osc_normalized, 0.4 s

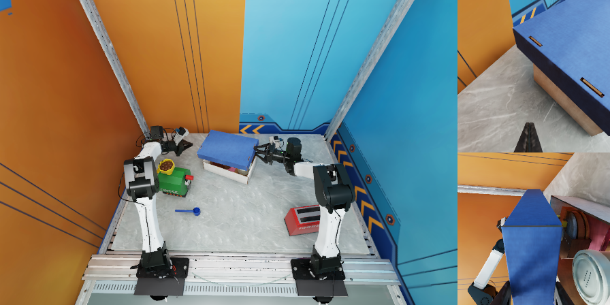R 490 -90 155, 38 92 -14, 2 -16 -99, 39. L 565 260 117, 46 -78 -41, -87 -50 -2, 0. Camera -123 40 882, 64 1 -77, 1 -100 0

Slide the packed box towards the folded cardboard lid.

[-0.010, 0.003, -0.090, -0.019, -0.008, 0.008, 1.00, 0.000, 0.000, 0.002, -0.002, 0.001, 0.001, 1.00]
